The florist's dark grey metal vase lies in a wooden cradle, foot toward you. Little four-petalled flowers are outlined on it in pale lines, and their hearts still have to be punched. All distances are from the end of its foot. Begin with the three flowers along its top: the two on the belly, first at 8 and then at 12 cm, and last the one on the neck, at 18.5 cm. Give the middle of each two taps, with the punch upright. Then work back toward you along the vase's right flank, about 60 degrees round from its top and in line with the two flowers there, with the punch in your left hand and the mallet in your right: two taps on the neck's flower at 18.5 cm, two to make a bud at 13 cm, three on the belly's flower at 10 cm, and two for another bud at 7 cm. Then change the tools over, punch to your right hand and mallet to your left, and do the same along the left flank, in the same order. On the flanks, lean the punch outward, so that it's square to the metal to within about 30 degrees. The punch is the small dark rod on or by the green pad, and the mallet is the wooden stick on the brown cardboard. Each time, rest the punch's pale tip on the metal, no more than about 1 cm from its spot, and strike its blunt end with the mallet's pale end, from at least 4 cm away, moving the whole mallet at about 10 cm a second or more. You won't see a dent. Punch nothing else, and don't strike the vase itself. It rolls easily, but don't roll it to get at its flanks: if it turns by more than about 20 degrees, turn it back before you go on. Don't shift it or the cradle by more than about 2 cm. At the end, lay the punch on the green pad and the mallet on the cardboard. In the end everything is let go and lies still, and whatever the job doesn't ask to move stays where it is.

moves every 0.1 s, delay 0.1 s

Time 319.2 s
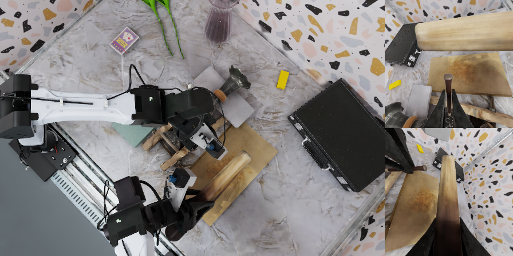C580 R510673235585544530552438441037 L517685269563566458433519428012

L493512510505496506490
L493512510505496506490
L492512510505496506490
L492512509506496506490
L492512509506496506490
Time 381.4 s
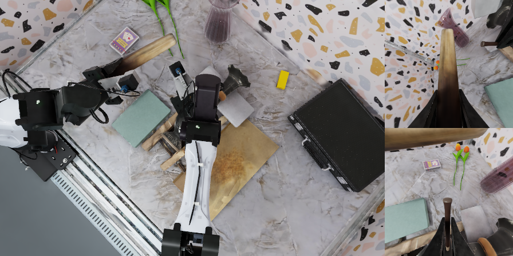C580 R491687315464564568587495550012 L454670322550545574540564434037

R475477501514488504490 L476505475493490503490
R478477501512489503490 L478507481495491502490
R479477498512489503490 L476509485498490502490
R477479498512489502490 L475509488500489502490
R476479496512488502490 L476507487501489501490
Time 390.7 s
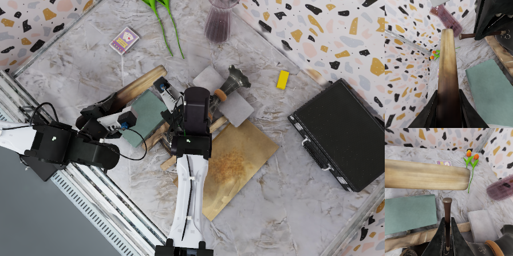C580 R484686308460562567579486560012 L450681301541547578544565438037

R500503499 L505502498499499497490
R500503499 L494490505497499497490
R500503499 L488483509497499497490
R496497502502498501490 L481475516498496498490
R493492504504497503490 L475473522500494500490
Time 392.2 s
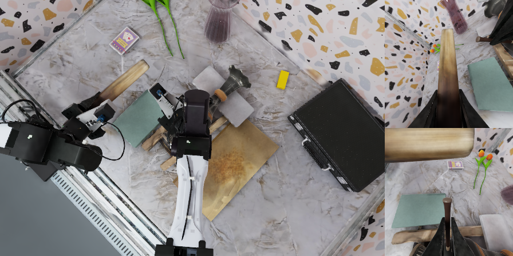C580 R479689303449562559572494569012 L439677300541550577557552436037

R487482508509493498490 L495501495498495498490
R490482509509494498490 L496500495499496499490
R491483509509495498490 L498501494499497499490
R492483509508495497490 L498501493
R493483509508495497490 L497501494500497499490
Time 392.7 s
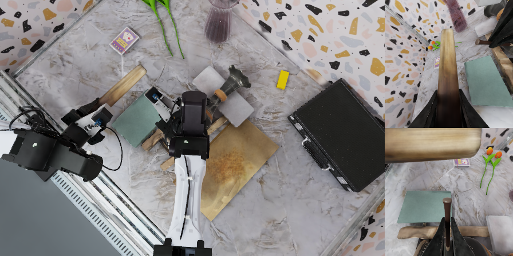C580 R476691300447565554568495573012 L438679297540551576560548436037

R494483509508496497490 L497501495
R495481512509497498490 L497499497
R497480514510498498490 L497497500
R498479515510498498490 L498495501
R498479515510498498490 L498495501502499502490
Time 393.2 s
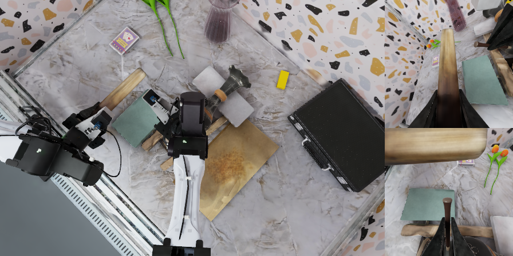C580 R475692298446567552566495575012 L439681295540551576563545436037

R498479516510498498490 L498495501502499503490
R498479516510499499490 L498495501502499503490
R498480516510499499490 L498496501502499503490
R498483514509499499490 L497498502
R498487511507499499490 L498499502
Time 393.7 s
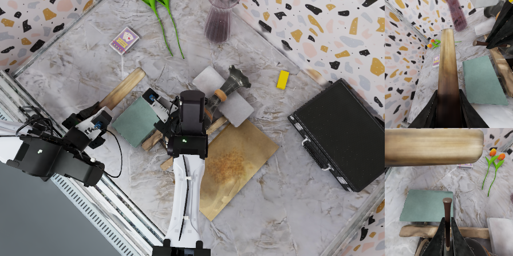C580 R475690300446565553565492575012 L438680295539552576563546437037

R498491507505500500490 L499499501
R499495504
hold
hold
hold
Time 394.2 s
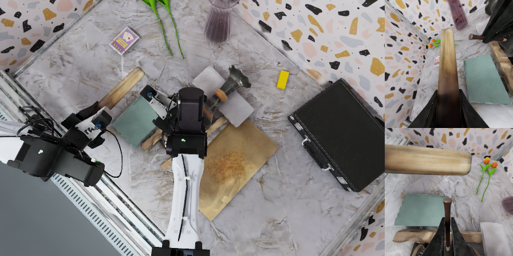C580 R475687303446562557565487575012 L438680295538552577562547438037

R500501498
R500501498
R500501498
R500501498
R500501498
R500501498
R500501498
R500501498
R500501498
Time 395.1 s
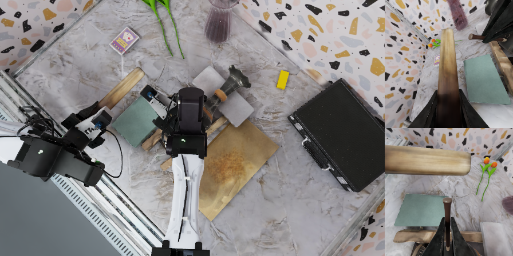C580 R475686303446562557565488575012 L438680295538552577562547438037

hold
hold
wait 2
R502503499499500499490
R503505497497501498490
R504507496496501498490
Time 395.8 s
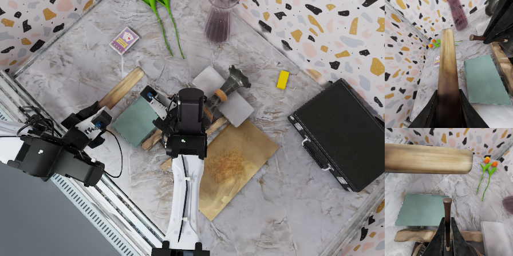C580 R475687302447563557565488575012 L438680296538551577562548438037

R505509495495502497490
R506509495495502496490
R506509496496502496490
R506509496496502496490
R506508496496502496490
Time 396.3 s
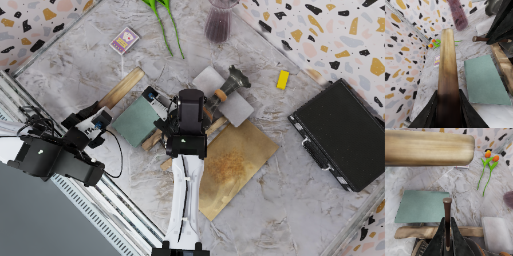C580 R476689301450566556567489573012 L438680295538551577562548438037

R506509495495502496490
R506509494495502495490
R508511493495502495490
R510512492494502495490
R500500500500500500490
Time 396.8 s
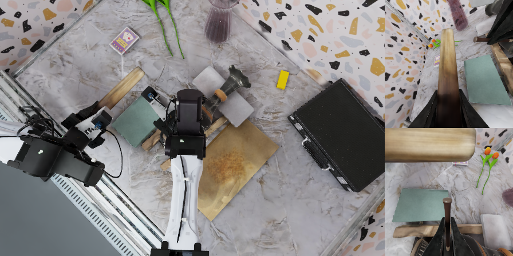C580 R477690301453568556568487572012 L438680295538551577562548438037

R500500500
hold
R502500500
R503502499499501499490 L511504491501501503490
R504503499 L522509483502503506490
R504503499 L520509484501502506490
R505503499 L521514484501502506490
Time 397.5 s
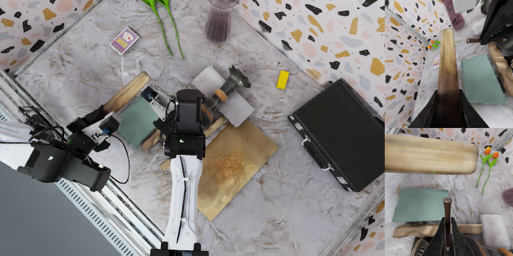C580 R477690301453569556568487572012 L442681292537551577559552438037

R504503499 L521517483500502506490
R503503498 L518517484500502506490
R503503498498501498490 L500505498498500500490
R503504498 L485495506493499495490
R503504497 L478491510492499493490
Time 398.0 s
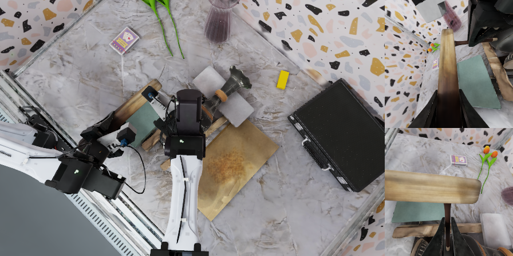C580 R477690301454569556569487571012 L448683290535549580556557440037

R502504498 L468488519493498493490
R502504498 L463490524495497495490
R502504498 L468496521497497499490
R502504498 L478502513498498503490
R502503498 L488508506500500506490
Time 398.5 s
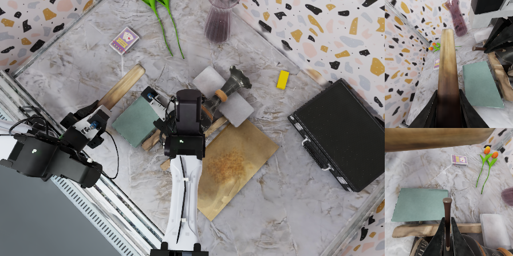C580 R477690301454569556568487572012 L439675295542548577566543438037

R502503498 L502518495501501509490
R502503498 L513524486501502512490
R502503498 L520527480501502513490
R502503498 L526525476499503510490
R502503498 L528524475497502507490
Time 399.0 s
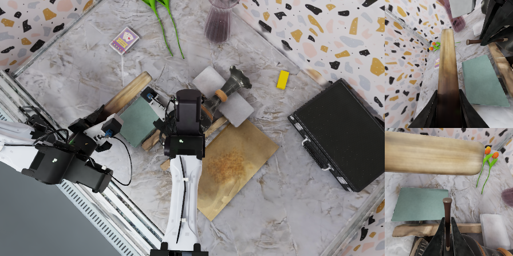C580 R477690301454569556568486572012 L443681292537549579558555439037

R501503499 L520520481497501506490
R501502499 L499508497495499501490
R500502499 L482497507492499496490
R499502499 L475492512491498494490
R495497501502498503490 L466489519493498494490
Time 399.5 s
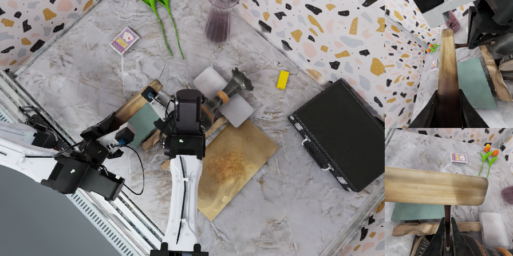C580 R478690301456570556569487572012 L448682289538549579558554439037

R491493504504496506490 L463491525495497496490
R490492504505496506490 L468498521497497500490
R484484507508493509490 L477501515498498503490
R479475511512490512490 L484504508499500506490
R477466512507496513490 L483505513495498508490
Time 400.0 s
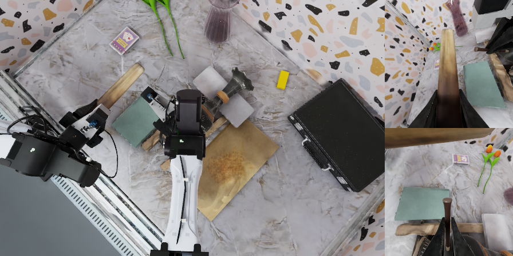C580 R476689300452569554567489573012 L439675296541548577565544438037

R479459513500503512490 L480504519490495509490
R481461513494509510490 L481505522486493510490
R481470510490513509490 L486507518483494510490
R482489504485515507490 L492507512481497508490
R485503501481518506490 L495508510479499506490
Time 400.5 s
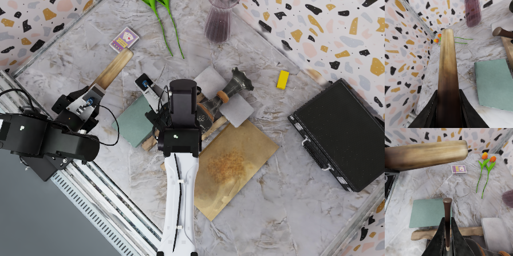C580 R472678303450567554573500568012 L433674305528558577569543442037

R488508503480519505490 L497508508479500503490
R489512505481521504490 L500507508479501500490
R489514504481521503490 L504507507480503497490
R489515504482522502490 L507506507480504494490
R489515504484523502490 L510504507481505491490
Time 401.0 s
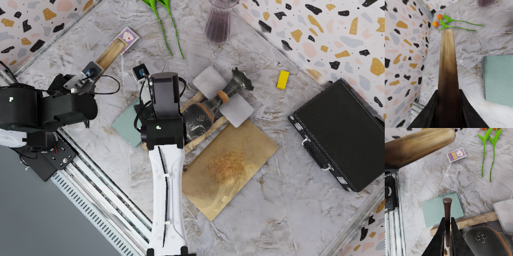C580 R469680301460580546587516547012 L427676313516574566572537441037

R489516504484523501490 L512502507483506488490
R490518505485524500490 L515500508485508485490
R489519506486524499490 L517499508487509483490
R490522504487525497490 L519498510489510481490
R489524503487525496490 L521499511491511480490
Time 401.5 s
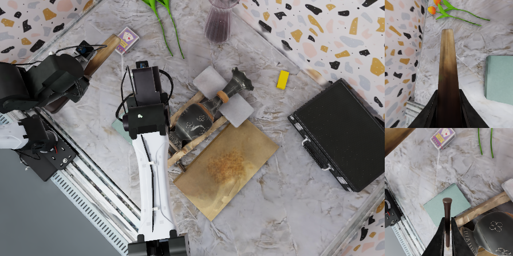C580 R466685299474590536596521517012 L423678319518583553576523439037

R490525504489526495490 L522499512494512479490
R490527504490527494490 L522500512497512479490
R491531503491527493490 L522499513500513478490
R491535503492527492490 L523496516503514477490
R493537503494523493490 L525493514505513478490
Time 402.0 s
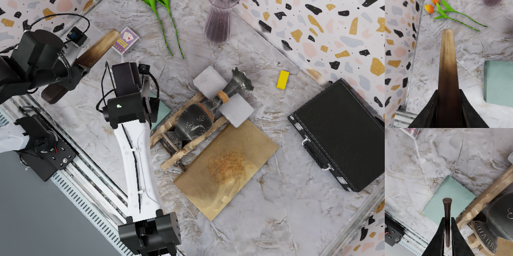C580 R462694298491596526598513486012 L422680326529583547578508438037

R495536504497519494490 L527489512507513480490
R496532505499515495490 L528487509508513482490
R496526508501512496490 L526486508507512483490
R495525508502509496490 L523487508507510484490
R494523508502507497490 L522487506506509485490
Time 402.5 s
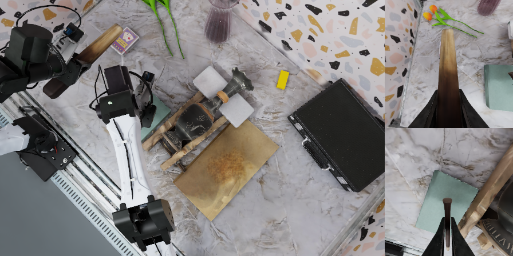C580 R462704296503598519594503466012 L422681330538579548575504434037

R493520509503504498490 L522487504506509486490
R494521509503503499490 L522486503505508486490
R494522509503502500490 L521486503505508487490
R494523509 L520487503505507487490
R494521510503501500490 L520487502505507488490
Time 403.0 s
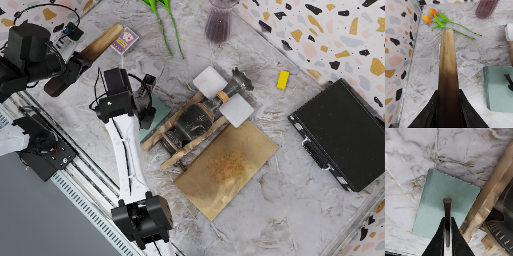C580 R462707295506598518592501462012 L423681331541577549574503433037

R493517510504500500490 L519487502504507489490
R494516509503500500490 L517488502503506490490
R494515508 L515490502503505492490
R494511509503500500490 L510493501502503494490
R494511509503500500490 L506496500501502497490
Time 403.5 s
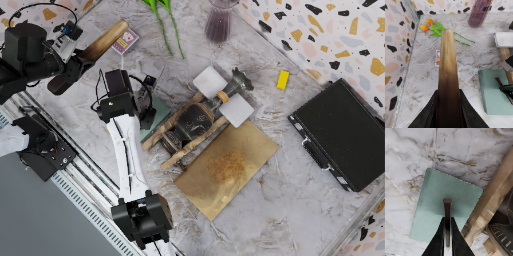C580 R462709295506598518592501462012 L427679331549572549571499430037

R494511509503500500490 L503498500
R494510508
R495508506
R497503504
R499499503
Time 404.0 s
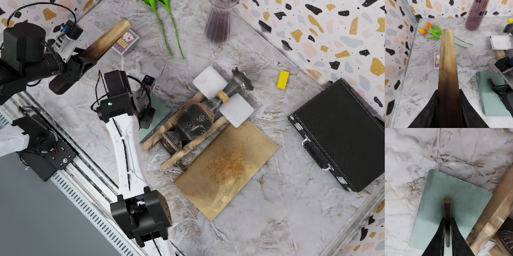C580 R461713297506598520592501462012 L428678331552570549570498429037

R500498503
R500498502
R500498501
hold
hold
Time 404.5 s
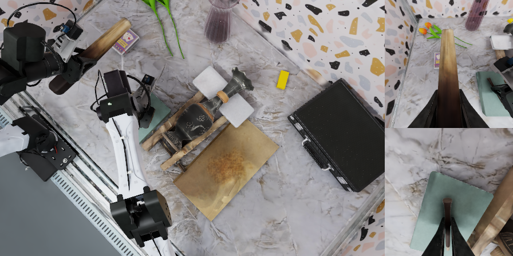C580 R460713298506598521592502462012 L428678331552570549570498429037

hold
hold
hold
hold
hold
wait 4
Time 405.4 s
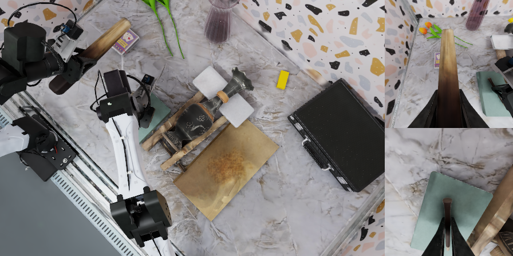C580 R460712298506598521592502462012 L428678331551571549570498429037

hold
hold
R500499500500500500517
R500500500500500500517
R500500500500500500514
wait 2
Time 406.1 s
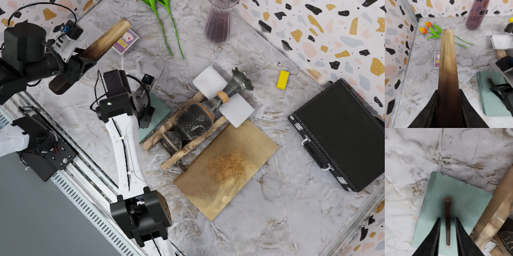C580 R460712298506598521592502462027 L428678331551571549570498429037

hold
R502486495 L504497498
R504472491500501500500 L507495497
R505459488 L509494496500501500490
R510449483501503500500 L515490493499501499490
R514442479502504501500 L520488491498501499490
R518443474502505501500 L524487488
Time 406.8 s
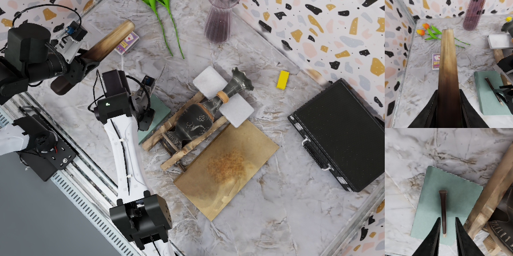C580 R461706294507598518592501461027 L431676329552571547568499427037

R525455467500506500500 L527486486498500500490
R528468463498506500500 L528487485498499501490
R529476462497507500500 L529487485498499501490
R529479463498507500500 L529489485498498501490
R528480464499507501500 L529490484498498501490
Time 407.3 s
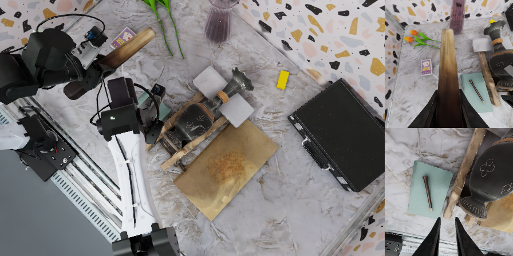C580 R470692282509598516589500455027 L445670322555572542562498422037

R528481464499506501500 L530491483498498501490
R527483465500506501500 L531492483
R527486465500506502500 L532493482499497501490
R526489465500506502500 L532495482500498501490
R526491466501506502500 L531497482
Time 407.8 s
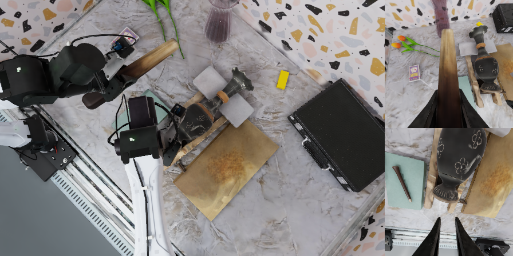C580 R482688267511599510585496448027 L461667313556574537558497418037

R525492467501506503500 L530499482500498501490
R524494467501505503500 L530499482500498501490
R524495468501505503500 L531501482501498501490
R523497468500504503500 L531502481501498501490
R522497468500503503500 L531504480501498501490
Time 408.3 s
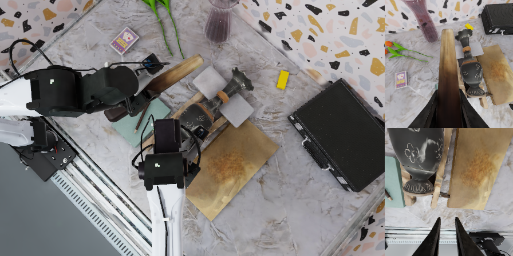C580 R494686254510599508579497439027 L476666303557575534554498416037

R522499468500503503500 L530506480502498500490
R522500467500503503500 L530508479502498500490
R522500468501503503500 L530509479502499500490
R521501469501502503500 L532509479502499499490
R520502469501502503500 L532509479503499498490
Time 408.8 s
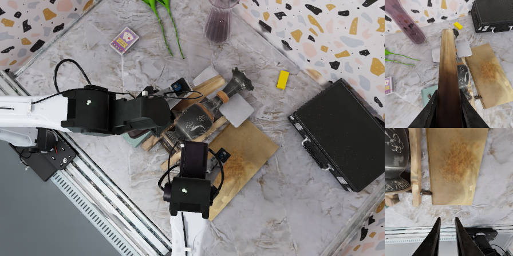C580 R505687241509599505574497433027 L490670292557576531550499413037

R520503470500502503500 L532509479503499497490
R519503470500501503500 L532511479503499497490
R519504470501501503500 L532512479503498497490
R518505470501501503500 L532513479503498497490
R518505471501501503500 L530516478503499496490
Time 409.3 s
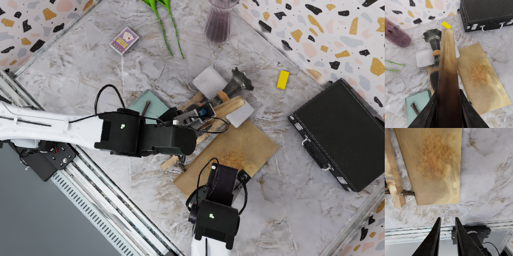C580 R515688229507600503569497427027 L503676281558576530545500411037

R517505473501500503500 L529518478503499496490
R517506474501500504500 L528519479503499496490
R516506474501500503500 L528521479503499496490
R515506475501500503500 L527522479503499496490
R514506476502499503500 L526523479503499496490
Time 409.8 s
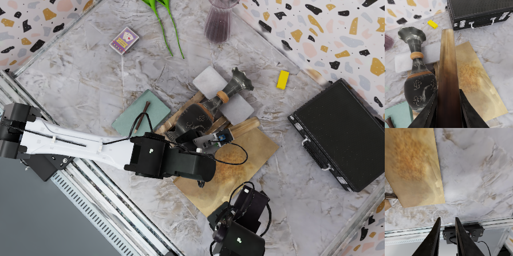C580 R524690217505600502563498423027 L514686269560575528541501409037

R513506477502499503500 L524525480503498496490
R512506479502499503500 L523528481503498495490
R511506481502499502500 L521529483503498495490
R505505488502498502500 L515519491502498496490
R502504492502497502500 L512518495502497496490
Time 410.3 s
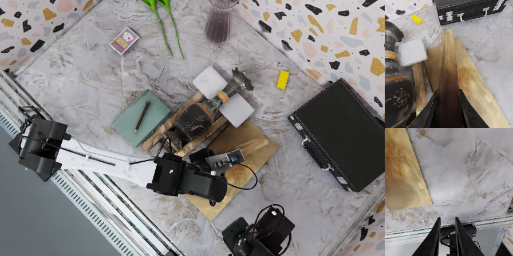C580 R532692208503600501559499419027 L522699259562574526538501407037

R500503495503497501500 L510516499502497495490
R500503494503498502500 L510517498502497495490
R499503494502499502500 L507521499502497497490
R499502496502498501500 L503522499503497498490
R497503497502498501500 L501520500503497499490
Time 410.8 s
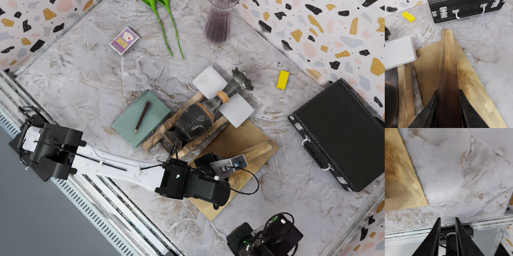C580 R534692205502600501560499420027 L526705257564572525537500407037

R497503497502499501500 L500515502503497499490
R496502498 L498514504503496499490
R496502499 L497515505503496499490
R496501499502499501500 L496517505503496500490
R496501499502499501500 L495520505503497501490
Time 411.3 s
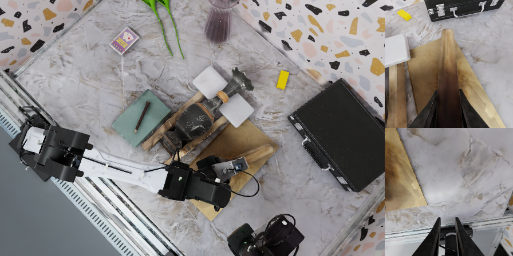C580 R534693205502600501560500420027 L528708256566571525537499407037

R496501499 L494521506503497501490
R497500500 L493519506503497501490
L493515506503497501490
L494512505503497501490
L494511505503497501490
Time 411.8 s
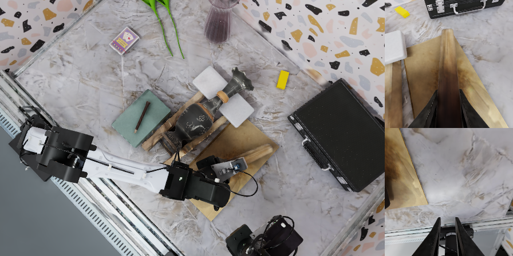C580 R533693205501600503561501420027 L528710256566571525537499407037

L494511506503497501490
L493512505503497502490
L494511505503497502490
L495508504502498501490
L497504502
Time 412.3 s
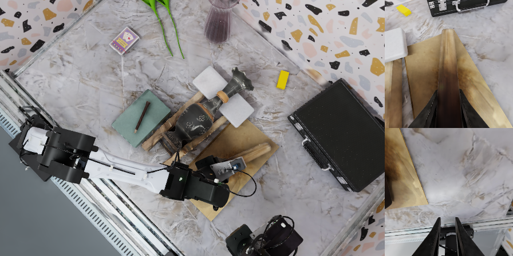C580 R533693205501600503561502420027 L527712257565571528538501408037

hold
L501497501
L501498501
L501498500
L501498500
L501498500
L501498500
L501498500
L501498500
L501498500
hold
L501498500
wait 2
L500498499
L500498499
L500498500500500500532
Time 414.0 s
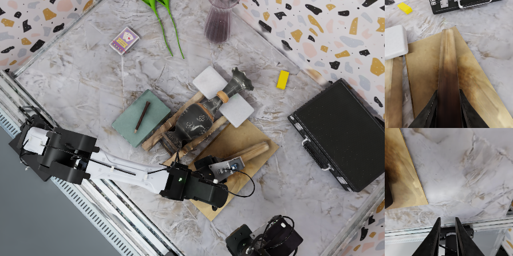C580 R533693205501600503561502420027 L526714257564571529539502408037

L500498500500500500532
L500499500500500500527
L498501499
L497502500
L497502500
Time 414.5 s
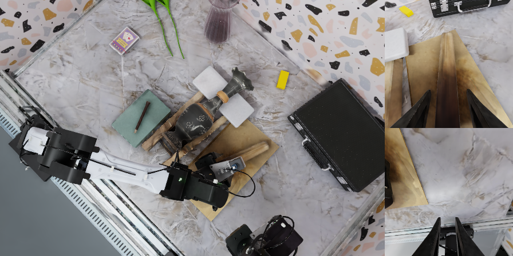C580 R533693205501600503561502420027 L527713257566569529540501408068

L494486499
L492469497
L489453496
L488441494
L483441493
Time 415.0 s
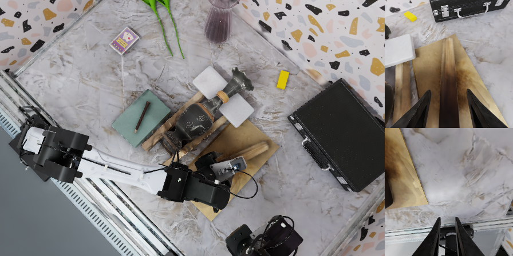C580 R533693205501600503561502420027 L526704257565570529540501408068

L479448494
L480472497501500504500
L484492500501499505500
L488505502501499506500
L491508502501499505500
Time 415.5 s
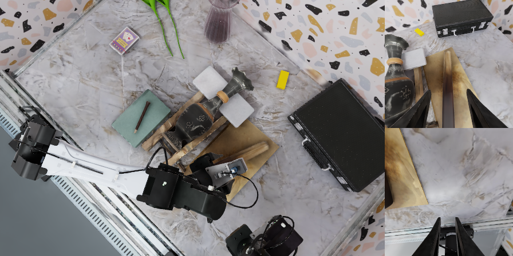C580 R533693205501600503561502420027 L523686254567568528539499408068

L494506501501500504500
L496505501
L497504500
L499503500
L500502500
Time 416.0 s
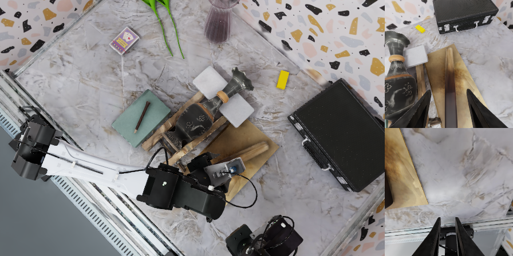C580 R533693205501600503561502420027 L521687255565571529539502408068

hold
hold
L500502499
L500503499
L500502499
